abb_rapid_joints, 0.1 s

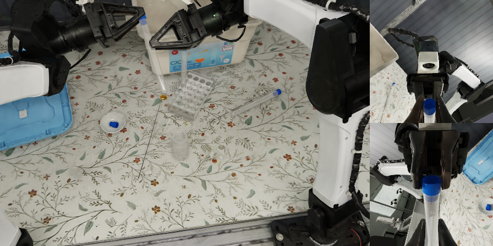R joints 20 114 100 -49 -81 -9, 345 -5 265, -28 95 -13, 58 6 -81, 13. L joints -18 104 62 57 61 -68, 391 25 299, 18 -98 12, -59 -1 81, 14. Camera -141 8 711, 54 -8 -84, -14 -99 0
T_ROB_R: MoveAbsJ [19.5,114.3,99.5,-49.1,-81.0,-9.4], vmax, fine, tool0;
T_ROB_R: g_MoveTo 13.1;
T_ROB_L: MoveAbsJ [-17.5,103.5,61.9,57.5,60.9,-68.1], vmax, fine, tool0;
T_ROB_L: g_MoveTo 14.1;

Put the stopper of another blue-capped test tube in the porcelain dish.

T_ROB_R: MoveAbsJ [19.5,114.3,99.4,-48.9,-81.0,-9.4], vmax, fine, tool0;
T_ROB_R: g_MoveTo 0.0;
T_ROB_L: MoveAbsJ [-16.9,104.2,63.8,56.7,61.6,-68.8], vmax, fine, tool0;
T_ROB_L: g_MoveTo 6.9;
